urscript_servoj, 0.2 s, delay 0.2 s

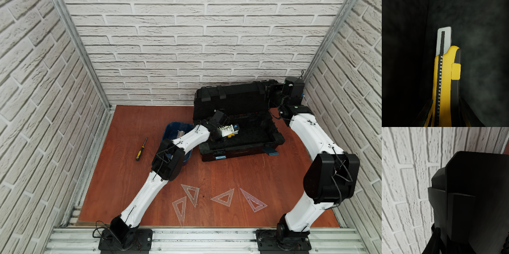R joints 0 100 88 -7 -5 87, 551 -294 311, 94 8 -34, -33 -5 -94, 17. L joints -40 154 135 -36 2 39, 495 -114 24, 41 -40 -82, -91 -26 -33, 33. Camera -118 53 878, 62 0 -78, 0 -100 0
servoj([-0.0061, 1.7508, 1.5417, -0.1220, -0.0893, 1.5183]) # right
rq_move(207) # right
servoj([-0.6895, 2.6845, 2.3608, -0.6289, 0.0394, 0.6848]) # left
rq_move(161) # left

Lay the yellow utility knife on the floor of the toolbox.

rq_move(222) # right
servoj([-0.6881, 2.6874, 2.3607, -0.6478, 0.0409, 0.6934]) # left
rq_move(117) # left
